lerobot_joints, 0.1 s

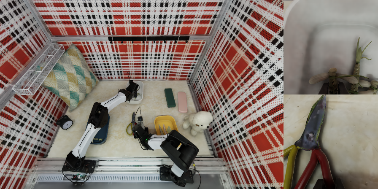R joints 52 97 33 17 22 29, 276 -49 15, 67 27 -69, 28 -95 -10, 13. L joints -30 152 132 -31 -23 -25, 597 43 34, 69 5 -72, 7 -100 0, 10. Camera -72 -103 892, 61 5 -79, 8 -100 0
{"right_j1.pos": 52.3, "right_j2.pos": 97.4, "right_j3.pos": 32.6, "right_j4.pos": 17.2, "right_j5.pos": 21.6, "right_j6.pos": 28.8, "right_grip.pos": 15, "left_j1.pos": -29.6, "left_j2.pos": 152.1, "left_j3.pos": 131.9, "left_j4.pos": -30.8, "left_j5.pos": -22.6, "left_j6.pos": -25.4, "left_grip.pos": 12}

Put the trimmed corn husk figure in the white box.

{"right_j1.pos": 52.3, "right_j2.pos": 97.4, "right_j3.pos": 32.6, "right_j4.pos": 17.2, "right_j5.pos": 21.6, "right_j6.pos": 28.8, "right_grip.pos": 0, "left_j1.pos": -30.3, "left_j2.pos": 152.5, "left_j3.pos": 131.5, "left_j4.pos": -29.2, "left_j5.pos": -24.6, "left_j6.pos": -25.9, "left_grip.pos": 9}
